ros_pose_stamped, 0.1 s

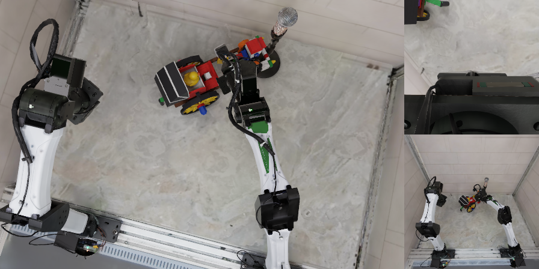R 597 2 145, 66 47 -58, -66 74 -15, 0. L 367 316 286, 29 5 -96, -85 47 -23, 0. Camera 236 -15 1139, 13 3 -99, 24 -97 0
right_pose: {position: {x: 0.5971, y: 0.0017, z: 0.1450}, orientation: {x: -0.346, y: 0.820, z: 0.099, w: 0.445}}
right_gripper: {position: 0.0000}
left_pose: {position: {x: 0.3669, y: 0.3164, z: 0.2863}, orientation: {x: -0.514, y: 0.845, z: -0.055, w: 0.138}}
left_gripper: {position: 0.0000}

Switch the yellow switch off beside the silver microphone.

right_pose: {position: {x: 0.6048, y: 0.0093, z: 0.1361}, orientation: {x: -0.337, y: 0.830, z: 0.095, w: 0.434}}
left_pose: {position: {x: 0.3668, y: 0.3164, z: 0.2862}, orientation: {x: -0.513, y: 0.846, z: -0.055, w: 0.138}}
